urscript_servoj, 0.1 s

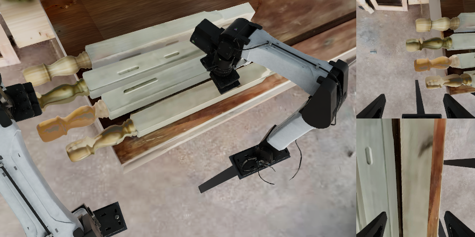R joints 27 93 80 -79 13 111, 264 -205 151, 7 -22 -97, -99 -12 -5, 80. L joints 13 77 98 -85 6 11, 275 344 304, 44 -1 -90, 1 -100 1, 79. Camera -47 214 896, 28 -30 -91, -39 -90 18
servoj([0.4753, 1.6247, 1.3910, -1.3724, 0.2268, 1.9390]) # right
rq_move(40) # right
servoj([0.2310, 1.3523, 1.7064, -1.4781, 0.1107, 0.1882]) # left
rq_move(42) # left

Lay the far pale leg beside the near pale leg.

servoj([0.4394, 1.6567, 1.4771, -1.4645, 0.2163, 1.9169]) # right
rq_move(39) # right
rq_move(44) # left
